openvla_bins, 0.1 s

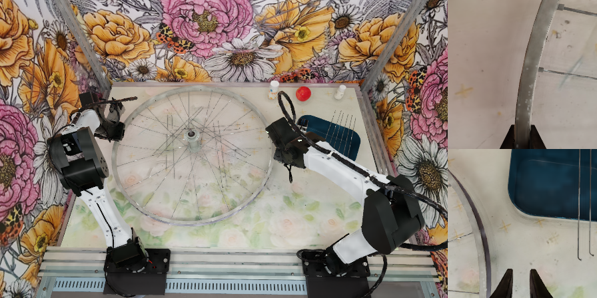R 229 19 914, 24 3 97, 92 30 -24, 18. L -404 -55 1060, 9 16 98, 98 15 -12, 13. Camera 928, -1 -51 -86

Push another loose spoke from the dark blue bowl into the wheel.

139 130 129 128 129 130 51 127 132 125 128 125 124 23
